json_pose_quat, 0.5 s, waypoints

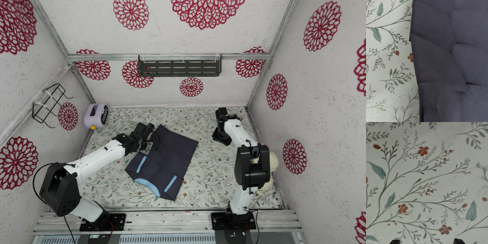R 377 -296 112, 20 -13 -97, -51 -86 1, 41. L 345 130 139, 56 -3 -83, -36 -91 -21, 12. Camera -130 -67 875, 65 -1 -76, -1 -100 0
{"right": {"position": [0.377, -0.296, 0.112], "rotation": [0.036, 0.958, -0.260, 0.115], "gripper": 0.041}, "left": {"position": [0.345, 0.130, 0.139], "rotation": [0.046, -0.934, 0.208, -0.287], "gripper": 0.012}}

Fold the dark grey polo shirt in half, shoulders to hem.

{"right": {"position": [0.377, -0.295, 0.112], "rotation": [0.036, 0.958, -0.260, 0.116], "gripper": 0.042}, "left": {"position": [0.286, 0.032, 0.208], "rotation": [0.222, -0.900, 0.245, -0.284], "gripper": 0.009}}
